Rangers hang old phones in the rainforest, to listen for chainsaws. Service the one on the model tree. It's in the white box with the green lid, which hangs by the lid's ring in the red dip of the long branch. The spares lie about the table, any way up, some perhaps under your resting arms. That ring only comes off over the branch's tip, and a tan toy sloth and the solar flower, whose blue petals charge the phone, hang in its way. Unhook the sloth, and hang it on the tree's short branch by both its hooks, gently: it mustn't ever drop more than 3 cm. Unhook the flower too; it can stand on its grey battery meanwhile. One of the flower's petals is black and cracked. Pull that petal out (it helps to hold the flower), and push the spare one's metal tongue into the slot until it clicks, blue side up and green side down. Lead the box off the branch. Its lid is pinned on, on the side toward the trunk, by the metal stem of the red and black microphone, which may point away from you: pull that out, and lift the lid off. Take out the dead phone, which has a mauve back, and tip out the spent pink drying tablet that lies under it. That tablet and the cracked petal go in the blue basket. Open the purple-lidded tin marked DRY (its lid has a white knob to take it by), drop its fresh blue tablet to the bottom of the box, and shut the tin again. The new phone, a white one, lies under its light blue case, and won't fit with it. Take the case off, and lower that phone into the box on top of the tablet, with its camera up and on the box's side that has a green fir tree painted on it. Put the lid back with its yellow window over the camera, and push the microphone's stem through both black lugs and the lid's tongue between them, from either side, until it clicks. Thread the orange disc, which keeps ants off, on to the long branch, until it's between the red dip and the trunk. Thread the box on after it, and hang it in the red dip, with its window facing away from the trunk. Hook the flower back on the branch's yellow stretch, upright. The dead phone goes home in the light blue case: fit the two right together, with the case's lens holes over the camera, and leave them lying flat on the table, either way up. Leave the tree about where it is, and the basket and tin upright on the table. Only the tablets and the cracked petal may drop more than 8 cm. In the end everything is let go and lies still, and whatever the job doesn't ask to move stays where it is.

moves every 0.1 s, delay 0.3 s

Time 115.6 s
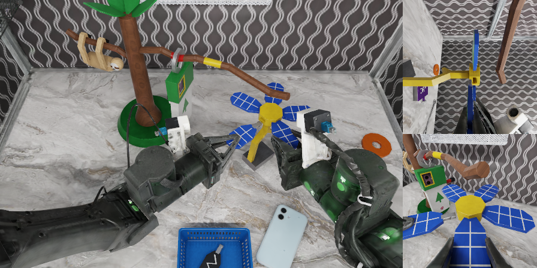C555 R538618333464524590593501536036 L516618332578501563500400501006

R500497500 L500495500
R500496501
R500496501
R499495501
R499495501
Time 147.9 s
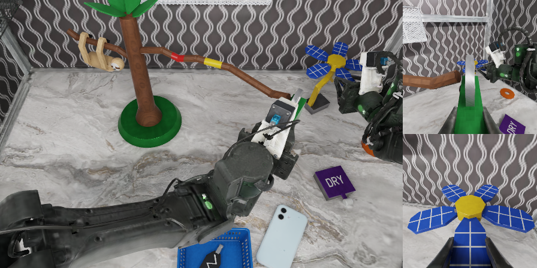C555 R588634388481524595598502519036 L538607335555504584584500445027

L510500498
L510500498
L510500498
L510501498
L507503498
L504504499
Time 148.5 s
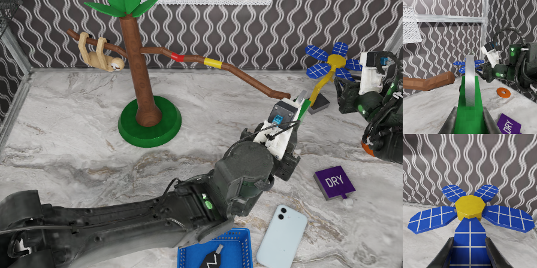C555 R588634388481524595598502519036 L540607334557504582582500443027

L501502500
hold
hold
hold
hold
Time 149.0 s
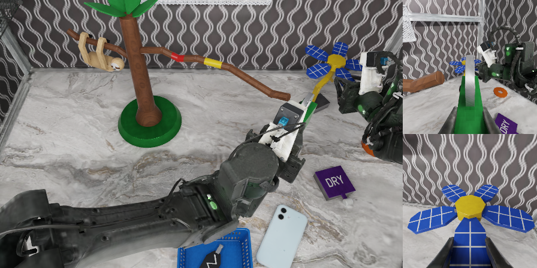C555 R588634388481524595598502519036 L542608334559504581581500441027

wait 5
R500500500500499500525
R500500500500499500525
R500500500500499500523
hold
hold
hold
hold
L500503492500508500490
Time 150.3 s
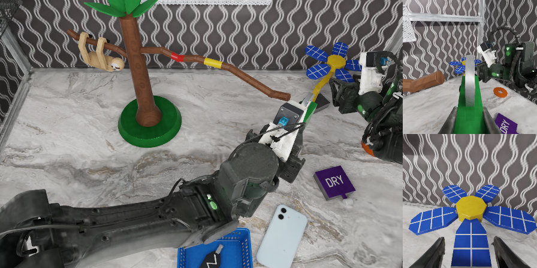C555 R587634388480524595598502520059 L542608334559504581581500441027

L500506484500516500490
L500510476500524500490
L498511472500528501490
R504497486 L495502473501529499490
R507494472 L494492474502529496490
R506494469 L494484477503524494490
R501490463499497498500 L491485479504524495490
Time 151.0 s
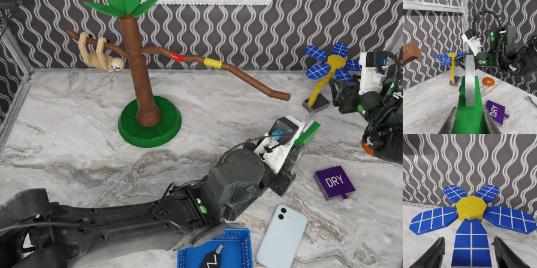C555 R587634388480524595598502520059 L543616329573509567568500426027

R494490461498493498500 L488489481504525495490
R492498465497492498500 L488491484503521496490
R484505467494487497485 L481494490503523497490
R476513470491481497485 L476496493503526498490
R468519468487477496491 L468499499503530498490
